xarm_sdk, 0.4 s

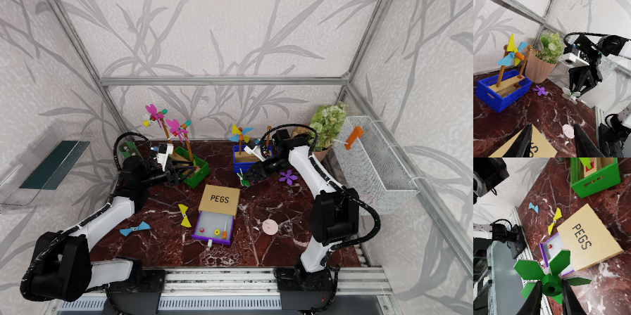R 306 -101 243, -6 81 -58, 63 -42 -65, 20. L 320 107 289, 40 -92 -5, -81 -38 45, 40. Camera -134 -61 878, 65 0 -76, -1 -100 0
right.set_servo_cartesian([305.8, -101.2, 242.7, -131.6, -29.5, 27.7])
right.set_gripper_position(186)
left.set_servo_cartesian([320.3, 107.4, 288.9, 95.9, -62.9, 18.3])
left.set_gripper_position(369)

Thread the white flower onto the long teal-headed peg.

right.set_servo_cartesian([305.9, -101.2, 242.9, -131.6, -29.5, 27.7])
right.set_gripper_position(0)
left.set_servo_cartesian([317.9, 44.6, 254.2, 82.2, -75.2, 24.3])
left.set_gripper_position(379)
